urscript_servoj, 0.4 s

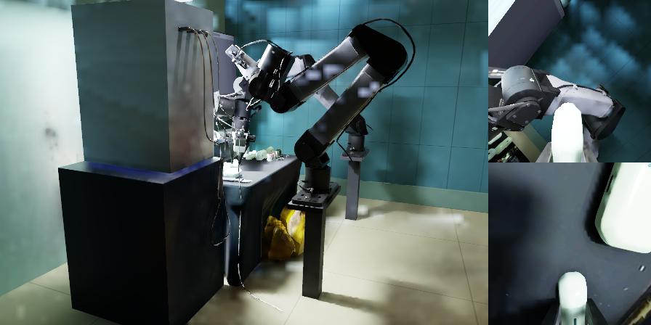R joints 51 141 124 -64 0 -68, 325 89 16, 9 11 -99, 87 47 13, 20. L joints 0 51 15 64 64 -73, 216 158 293, 38 -90 19, -69 -14 71, 20. Camera -209 1203 270, 40 -89 -21, -91 -41 0
servoj([0.8864, 2.4616, 2.1565, -1.1110, 0.0073, -1.1949]) # right
rq_move(200) # right
servoj([-0.0076, 0.8849, 0.2700, 1.1255, 1.1189, -1.2744]) # left
rq_move(199) # left

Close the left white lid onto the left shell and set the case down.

servoj([0.8867, 2.3390, 2.0742, -1.0963, 0.0066, -1.1954]) # right
rq_move(212) # right
rq_move(229) # left
